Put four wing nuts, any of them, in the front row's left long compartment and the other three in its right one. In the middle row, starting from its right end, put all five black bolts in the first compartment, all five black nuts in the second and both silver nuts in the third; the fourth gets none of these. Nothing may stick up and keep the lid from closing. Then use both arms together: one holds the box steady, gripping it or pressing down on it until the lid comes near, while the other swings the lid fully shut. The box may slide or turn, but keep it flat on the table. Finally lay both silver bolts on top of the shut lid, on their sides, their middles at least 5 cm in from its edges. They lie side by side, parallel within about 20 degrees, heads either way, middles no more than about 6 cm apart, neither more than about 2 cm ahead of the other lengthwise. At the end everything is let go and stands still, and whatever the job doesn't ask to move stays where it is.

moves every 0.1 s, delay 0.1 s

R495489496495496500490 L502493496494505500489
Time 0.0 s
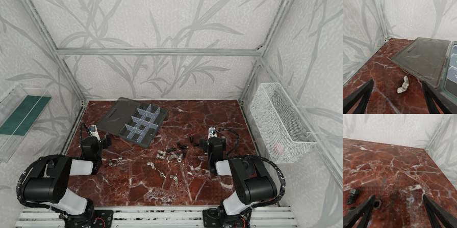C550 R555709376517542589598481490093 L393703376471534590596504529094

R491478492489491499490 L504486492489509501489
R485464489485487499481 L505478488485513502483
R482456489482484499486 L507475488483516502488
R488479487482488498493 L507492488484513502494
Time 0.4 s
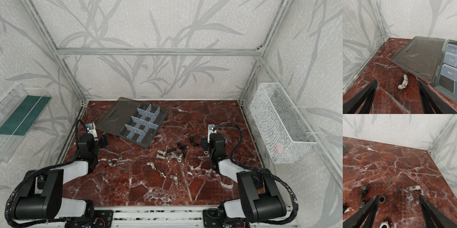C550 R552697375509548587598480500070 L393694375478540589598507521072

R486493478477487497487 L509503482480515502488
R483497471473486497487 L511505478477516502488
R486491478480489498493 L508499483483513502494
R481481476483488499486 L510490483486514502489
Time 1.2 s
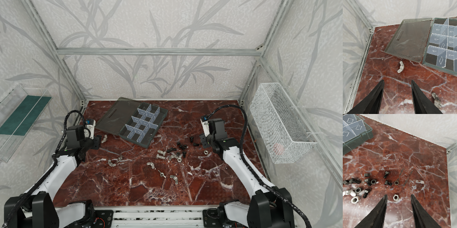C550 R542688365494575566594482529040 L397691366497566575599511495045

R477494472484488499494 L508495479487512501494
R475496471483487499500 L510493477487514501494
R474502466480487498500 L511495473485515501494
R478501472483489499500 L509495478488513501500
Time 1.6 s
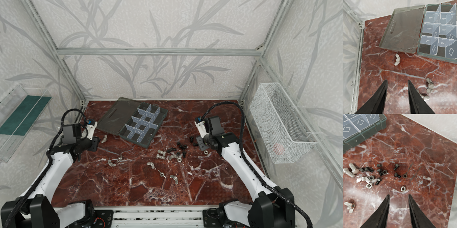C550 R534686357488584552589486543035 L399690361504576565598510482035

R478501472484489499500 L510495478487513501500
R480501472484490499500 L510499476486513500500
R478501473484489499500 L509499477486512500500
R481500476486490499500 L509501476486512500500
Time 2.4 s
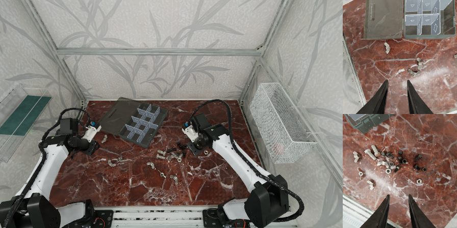C550 R524687347482594530580496560035 L403688352514589544592506460035

R496498492495497500500 L506500483491508499500
R497497494496498500500 L506500484491508499500
R497497495497498501500 L507500484491508499500
R497497495 L507500486492507499500
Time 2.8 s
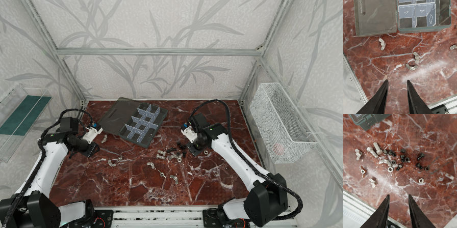C550 R524687346482595528580497561035 L404689348515592537589503455035

R497497495 L506499489494505498500
R498497496 L505498492496504498500
R498497496 L504498494497503498500
R498497496 L505498495498503498500
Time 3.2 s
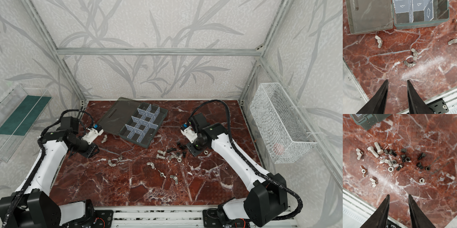C550 R523687345482595527579498561035 L404689347516593533588502452035

R498497497 L505498495498502498500
R498497497 L505498496498502498500
R498497498 L504498496498502498500
R498497498 L504498496498502498500
R498497498 L504498496498502498500
R498497498 L504498496498502498500
R499497498 L504498496498502498500
R499498498 L504498496498502498500
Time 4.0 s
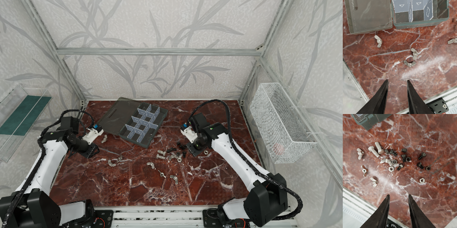C550 R523686345481595527579498561035 L404689347516593533588502452035

R499499497 L505498496498502498500
R499499498 L505497496499502498500
R499499498 L504498497
R499499498 L503498497
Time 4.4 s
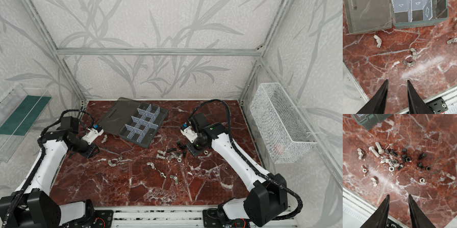C550 R523686345481595526579499561035 L404689346517593532587501451034

R499499498 L503498497
R499499498 L503498497
R499499498 L503498497
R499499498 L503498497
R499499499 L503498497
L502498498
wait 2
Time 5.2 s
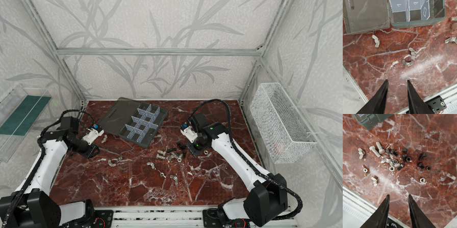C550 R523686345481595526579499562035 L405689346518593531587500451034

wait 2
R493506496501502499500
R488512492501504499500
R483521483499503497500
R484528478498503496500
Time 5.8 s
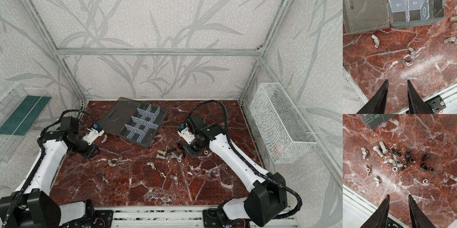C550 R518688341481595524577499564035 L405688346518593531587499450034

R487526480498503496500
R487525481499502496505
R486526481499501496505
R490523485499502497500
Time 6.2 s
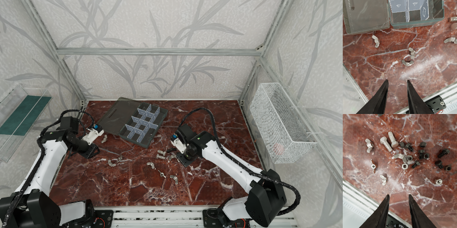C550 R512695333483597519574499567039 L405688346518593532587500450034

R490525485498501496500
R490527484498501496500
R493523487498501496500
R495524488498501496500
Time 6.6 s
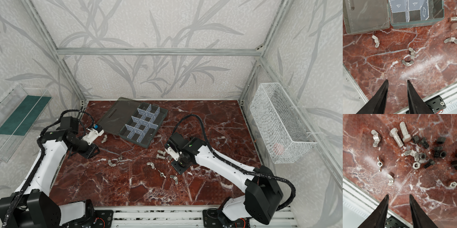C550 R506701326485598514571500571039 L405688346518593532587500450034

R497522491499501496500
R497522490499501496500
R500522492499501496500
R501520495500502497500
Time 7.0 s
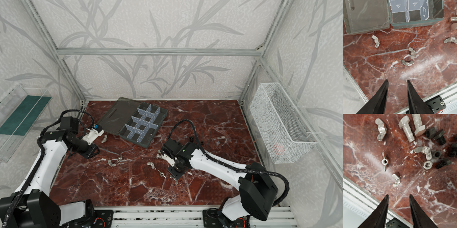C550 R504706323487598512569501572039 L405688346518593532587500450034

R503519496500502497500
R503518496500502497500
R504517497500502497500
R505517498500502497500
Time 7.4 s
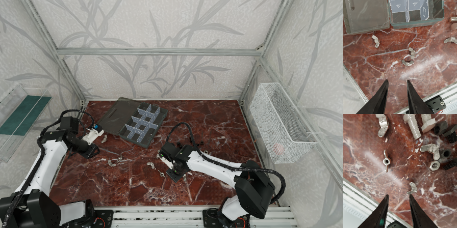C550 R503709322487599511569501573039 L405688346518593532587500450034

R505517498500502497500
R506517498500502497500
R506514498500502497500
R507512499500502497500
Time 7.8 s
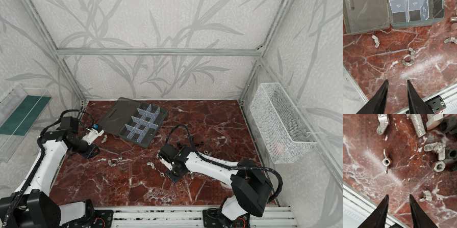C550 R502712321488599510568501573039 L405688346518593532587500450034

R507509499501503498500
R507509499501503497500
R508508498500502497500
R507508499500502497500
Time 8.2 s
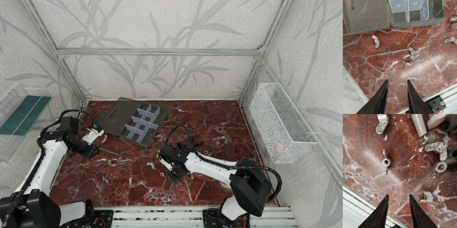C550 R502712321488599510568501573039 L405688346518593532587500450034

R508508499500502497500
R508508499501502497500
R508507499501502497500
R508507499501502497500
R508507499500502497500
R508507499500502497500
R508507499500502498500
R508507499501502497500
R508507500501502497500
R508507500501502497500
R508507499500502497500
R508507499501502497500
R508507499501502497500
R508507499500502497500
R508507499500502497500
R508507500501502498500
R508507500501502497500
R508507500501502497500
R508507499500502497500
R518500500500502497500
R528494501499501496500
R540492506500505496500
R547492511501509497500
R546496510501509498500
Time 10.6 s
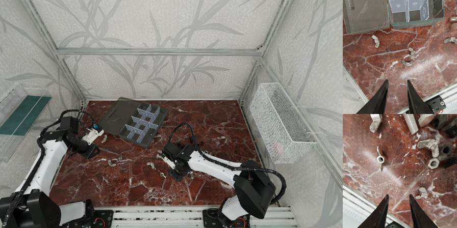C550 R508709324488599512572500570039 L405688346518593532587500450034

R541504506500508497500
R534508504500506497500
R528510502500505497500
R524509502500505498500
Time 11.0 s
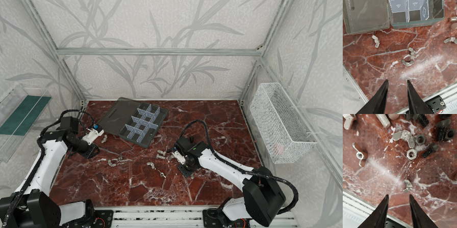C550 R518709327490599513577499564039 L405688346518593532587500450034

R519507503501504499500
R515508502501503499500
R511510501
R510512499
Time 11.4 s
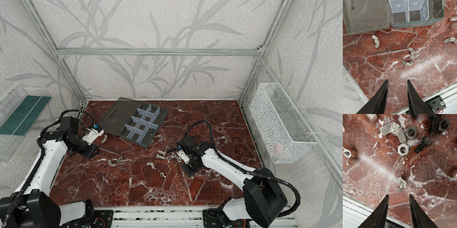C550 R521711328491599513579499562039 L405688346518593532587500450034

R510513500
R510513500500502499500
R509511500
R508509499
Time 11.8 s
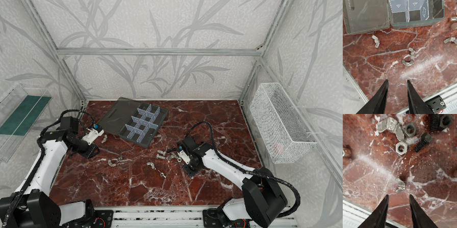C550 R522713329491599514579499562039 L405688346518593532587500450034

R508508498
R508508497
R508508497
R508508497
R508508497
R508508497499502498500
R508508496
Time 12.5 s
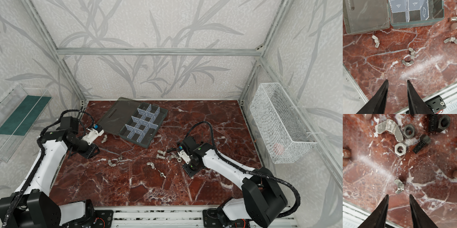C550 R523713329491599514579499561039 L405688346518593532587500450034

R506506497
R505505498
R505504499
R505504499
R505505498
R505504498
R505504498
R505505498
R505504498
R505504498
R505504498
R505504498
R505505498
R505504499
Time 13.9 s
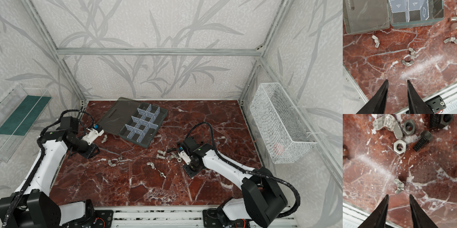C550 R523714328492599513579499561039 L405688346518593532587500450034

R504502500
R503501501
R503501501
R504504501
R504507502
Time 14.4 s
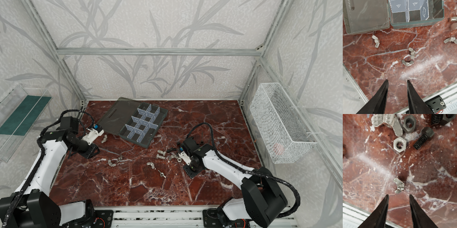C550 R523715328492599513579499561039 L405688346518593532587500450034

R504508502500500499500
R502509502
R502510503500498499500
R502509502
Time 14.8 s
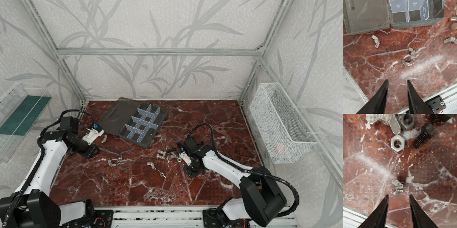C550 R524717328492599512579499561039 L405688346518593532587500450034

R502509502
R501510502
R501510502
R500510502
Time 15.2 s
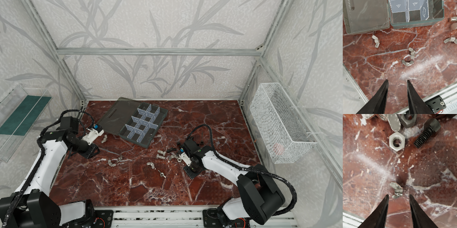C550 R524720329493599512579498562039 L405688346518593532587500450034

R500509503
R500509503
R501510502
R501510501
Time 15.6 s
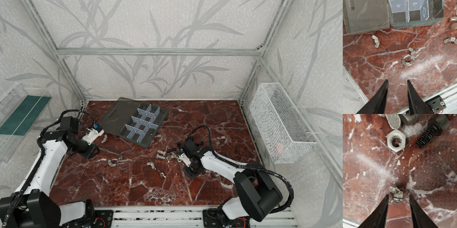C550 R524722329492599512579498562039 L405688346518593532587500450034

R501509501
R500509501
R500500500
hold
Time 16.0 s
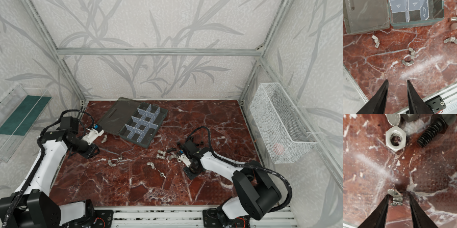C550 R524723329493599512579498562039 L405688346518593532587500450034

R500499500
hold
R500499500500500500461
R500499500500500500461
R500499500500500500482
R500499500500500500482
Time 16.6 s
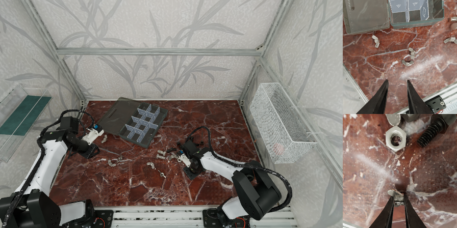C550 R524723329492599512579498562019 L405688346518593532587500450034

R500499500500500500482
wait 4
R506488491497499498490
R511477481493499496490
R506455487498497501490
R498437498505496506490
R486435519511496511490
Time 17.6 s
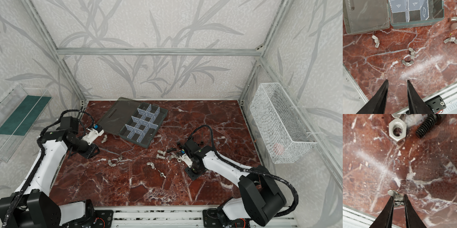C550 R526713327492599512578499563019 L405688346518593532587500450034

R480442534513496512490
R479465540510497509490
R478482541507497507490
R477493542506497506490
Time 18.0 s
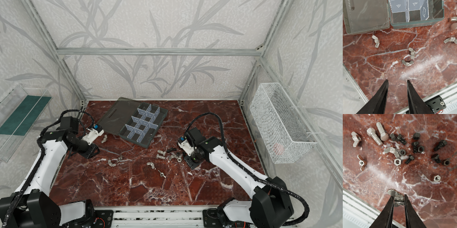C550 R520699337482596523577499564019 L405688346518593532587500450034

R479493537507497506490
R478490541509497508490
R476488545510497509490
R473489552510498509490
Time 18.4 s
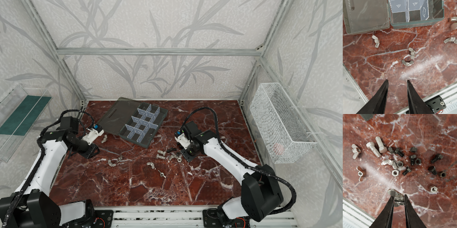C550 R516699347479594525576499565019 L405688346518593532587500450034

R477490541509498507490
R477490541509497508490
R477489543509497508490
R474489551510497509490
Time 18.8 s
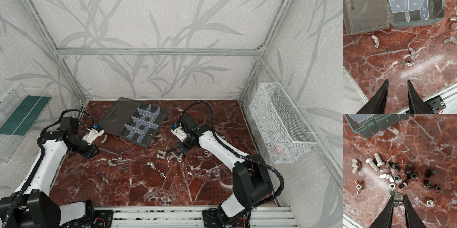C550 R511699358475592529575500566019 L405688346518593532587500450034

R473490553511497509490
R473490553511497509490
R473488552511497509490
R473487553511498510490
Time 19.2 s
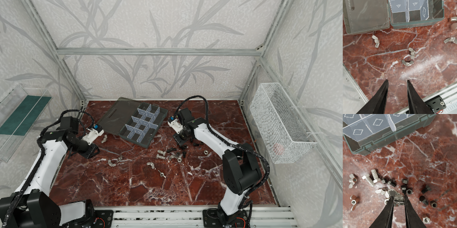C550 R505700371470589534575500567019 L405688346518593532587500450034

R473488553511497510490
R473488552511497509490
R473489552511497509490
R473489552510497509490
